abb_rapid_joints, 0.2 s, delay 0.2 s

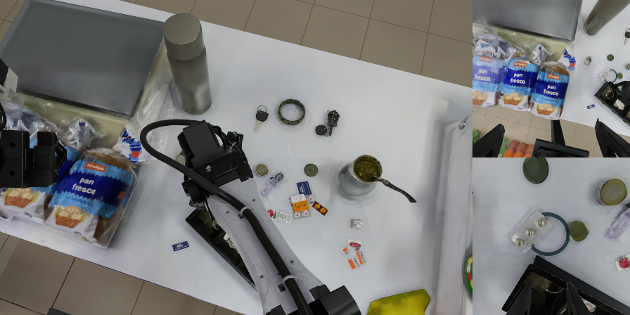R joints 42 122 95 -54 4 37, 336 82 57, 16 6 -98, 9 -99 -5, 34. L joints 28 79 98 -85 7 12, 254 323 309, 42 9 -90, 25 -97 2, 92. Camera 153 -4 782, 35 11 -93, 30 -96 0
T_ROB_R: MoveAbsJ [42.1,122.2,95.0,-53.9,4.2,37.1], vmax, fine, tool0;
T_ROB_R: g_MoveTo 33.8;
T_ROB_L: MoveAbsJ [27.7,78.6,98.0,-85.3,7.0,11.9], vmax, fine, tool0;
T_ROB_L: g_MoveTo 91.8;

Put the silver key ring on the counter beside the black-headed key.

T_ROB_R: MoveAbsJ [45.0,120.0,93.4,-54.7,3.6,40.9], vmax, fine, tool0;
T_ROB_R: g_MoveTo 32.7;
